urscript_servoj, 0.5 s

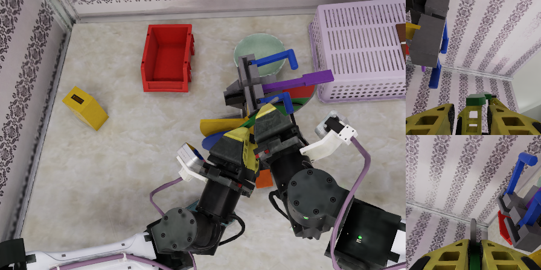R joints 66 74 52 17 48 72, 270 -5 324, 95 30 -6, 6 -38 -92, 8. L joints -68 72 27 60 -42 -97, 241 30 293, 90 -39 19, -5 34 94, 27. Camera -2 15 853, 40 14 -91, 6 -99 -13
servoj([1.1490, 1.2955, 0.9143, 0.2896, 0.8341, 1.2567]) # right
rq_move(233) # right
servoj([-1.1782, 1.2622, 0.4726, 1.0516, -0.7400, -1.6941]) # left
rq_move(181) # left

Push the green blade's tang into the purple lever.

rq_move(255) # right
servoj([-1.1574, 1.2768, 0.4777, 1.0751, -0.7278, -1.7170]) # left
